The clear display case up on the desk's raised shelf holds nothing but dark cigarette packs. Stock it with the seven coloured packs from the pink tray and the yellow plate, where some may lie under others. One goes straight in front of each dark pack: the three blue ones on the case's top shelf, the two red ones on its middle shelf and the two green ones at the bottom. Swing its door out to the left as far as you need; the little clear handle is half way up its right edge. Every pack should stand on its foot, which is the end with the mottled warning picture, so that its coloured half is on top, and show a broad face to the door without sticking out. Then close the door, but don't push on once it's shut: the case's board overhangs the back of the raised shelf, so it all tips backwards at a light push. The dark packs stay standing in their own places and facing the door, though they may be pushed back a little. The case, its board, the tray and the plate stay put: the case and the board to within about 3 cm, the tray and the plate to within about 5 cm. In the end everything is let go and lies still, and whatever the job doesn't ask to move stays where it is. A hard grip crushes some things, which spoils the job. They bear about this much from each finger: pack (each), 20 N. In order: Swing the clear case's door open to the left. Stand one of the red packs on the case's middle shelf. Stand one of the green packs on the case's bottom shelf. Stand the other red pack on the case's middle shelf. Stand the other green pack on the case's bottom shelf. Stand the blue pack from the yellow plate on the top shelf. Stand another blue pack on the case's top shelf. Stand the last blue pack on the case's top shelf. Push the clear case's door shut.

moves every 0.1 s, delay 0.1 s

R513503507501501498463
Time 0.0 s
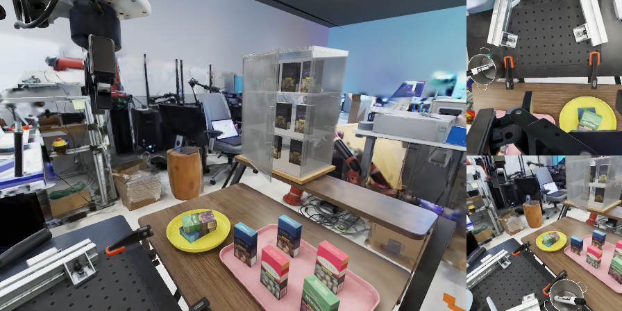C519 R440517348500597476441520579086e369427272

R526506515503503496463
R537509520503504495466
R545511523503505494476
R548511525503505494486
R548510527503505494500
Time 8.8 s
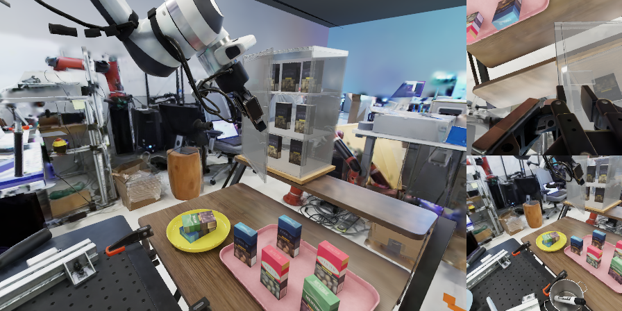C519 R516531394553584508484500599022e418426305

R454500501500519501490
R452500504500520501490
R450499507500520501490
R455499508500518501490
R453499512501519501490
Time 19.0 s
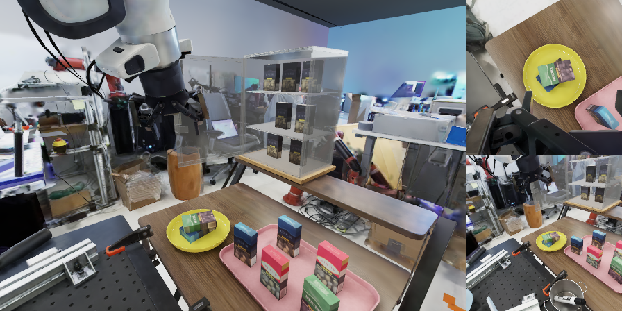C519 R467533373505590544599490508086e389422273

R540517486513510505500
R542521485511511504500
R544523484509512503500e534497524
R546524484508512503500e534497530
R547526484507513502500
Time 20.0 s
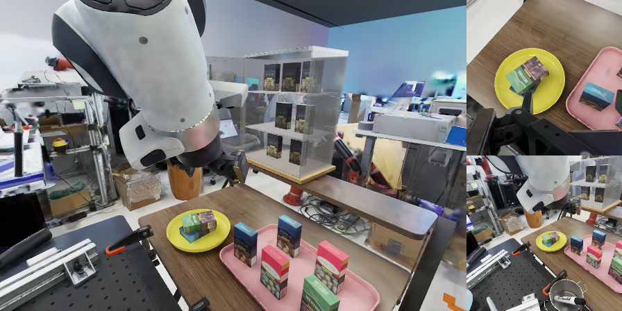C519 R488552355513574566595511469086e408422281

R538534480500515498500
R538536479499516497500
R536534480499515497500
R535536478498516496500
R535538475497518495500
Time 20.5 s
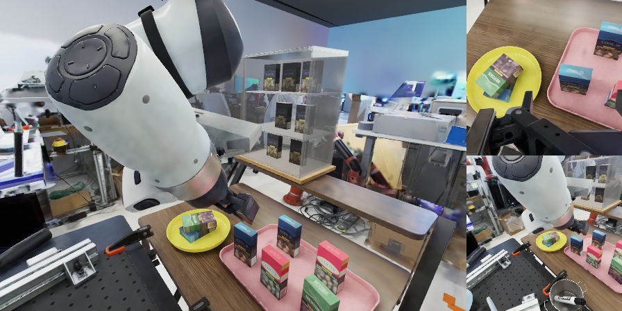C519 R494563348525573564586514450086e414423293

R534535476496516494500
R534536474495516493500
R534535475495515492500
R532533477495515491500
R528524483495509493500
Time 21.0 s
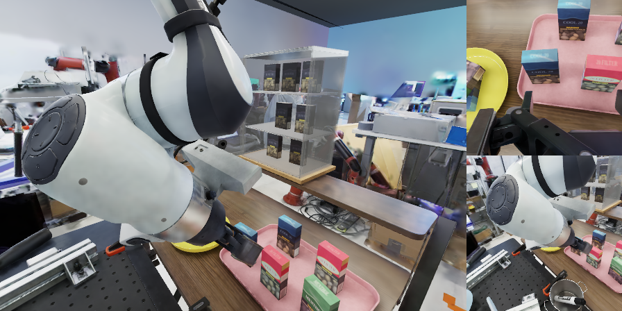C519 R500576339543572555570512430086e422428308

R527522488495507493500
R527519493496506493500
R526518496496505492500
R523518498496504493500
R520517500495502494500e514518525
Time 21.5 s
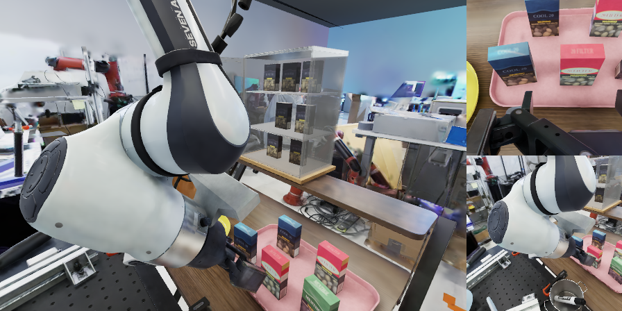C519 R504583335553570547561507421086e426432317

R519515501495502495500e513517522
R519514501496501495500
R520512500497502495500
R520512499497502495500
R518510499497501496500
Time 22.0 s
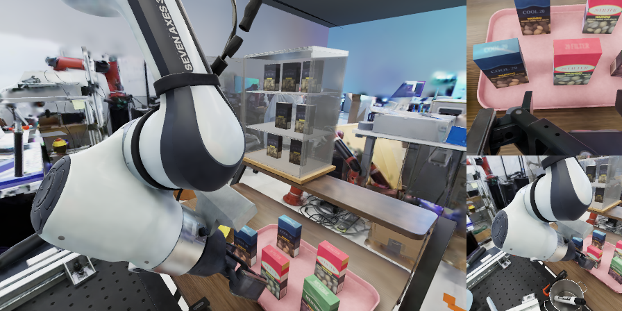C519 R506587334558569543557504418086e428436322

R516508501497499496500
R515505501497498497500
R515504502497498497500
R515503502497498497500
R514503502497498497500
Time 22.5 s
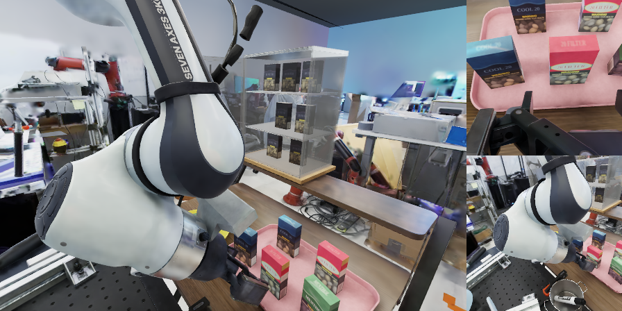C519 R507589334559569542556503417086e429438325

R512503501498499497500
R508503500
R504502500
hold
hold
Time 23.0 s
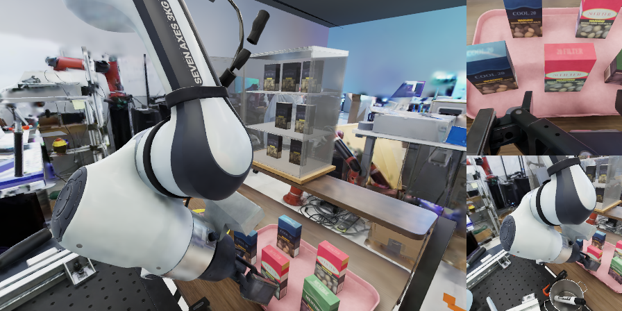C519 R511590334560568541557500418086e431439326

R499498501
R499498501
R499498501
R498498501
R498498500
R498498500
R498498500
R498498500
R509507507
R519515514501499501500
R524520517
R525525514
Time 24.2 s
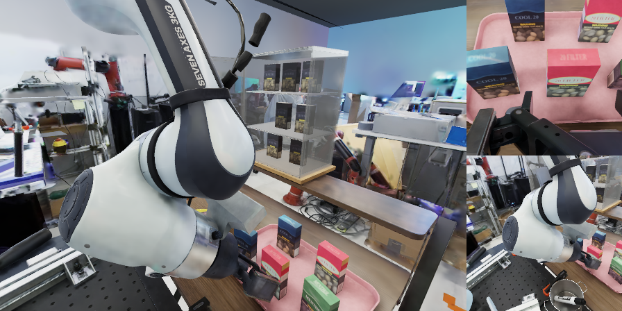C519 R513590337561567542557500418086e432441327

R522529511
R517527508500501503500
R514523505500502503500
R510518502500502503482
R507513501500502502482
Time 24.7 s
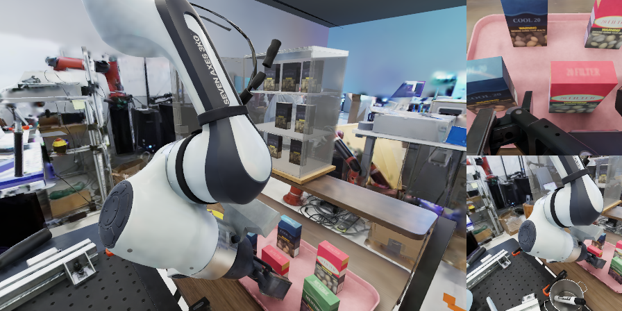C519 R518595341560568543558500419085e435447333

R505510500500502502484
R504508500500501502495
R504507500
R504507499
R503507499
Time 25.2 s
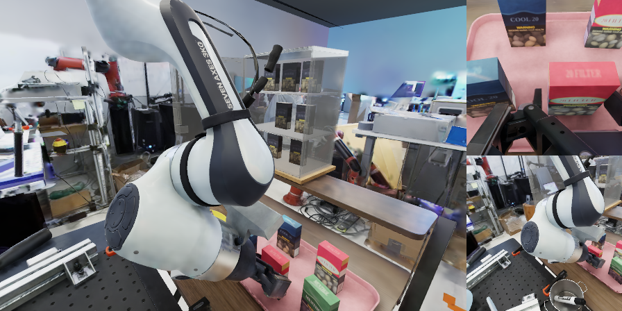C519 R519597341560568543558500418068e436448334

R501506499
R500504500
hold
hold
R499499500500500500489
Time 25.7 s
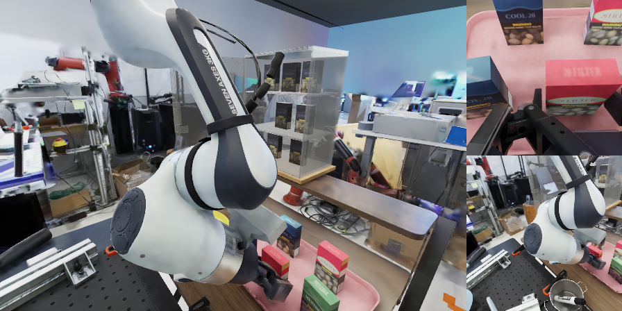C519 R520599341559568542557501418068e437450335

R499498500500500500489
R499498500500500500492
R499498500
R499498500
R499498500
R499498500
R499498500
R499498500
R499498500
R499491500
